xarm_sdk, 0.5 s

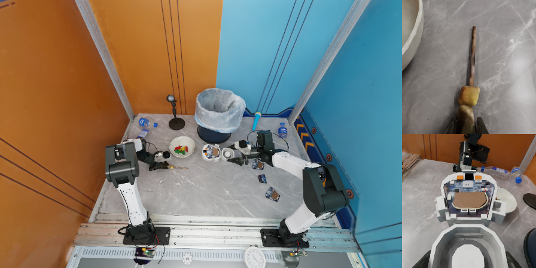R 333 -67 166, 8 96 -27, 99 -4 16, 62. L 341 268 16, 2 -70 -71, -100 -3 1, 19. Camera -119 75 865, 64 0 -77, 1 -100 1
right.set_servo_cartesian([333.2, -67.4, 165.7, 148.7, -71.8, 117.7])
right.set_gripper_position(566)
left.set_servo_cartesian([341.3, 267.9, 15.9, 179.3, -44.7, -87.7])
left.set_gripper_position(174)

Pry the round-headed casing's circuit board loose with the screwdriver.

right.set_servo_cartesian([312.8, -80.8, 86.4, 175.5, -69.4, 94.2])
right.set_gripper_position(190)
left.set_servo_cartesian([341.0, 267.8, 15.9, 179.1, -44.7, -87.6])
left.set_gripper_position(0)
